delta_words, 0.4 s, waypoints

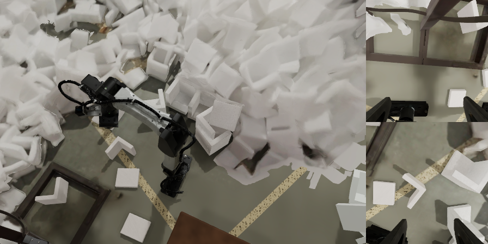R -295 871 479, -29 95 8, -9 -12 99, 61. L -455 870 -5, -19 97 18, 29 -12 95, 94. Camera 1133, 0 88 47, 100 0 0

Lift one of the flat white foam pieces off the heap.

R left 25 down 77 near 21 tipaway 5 ccw 42 tipright 14 close 1 L right 112 down 70 away 46 tipnear 16 ccw 4 tipright 9
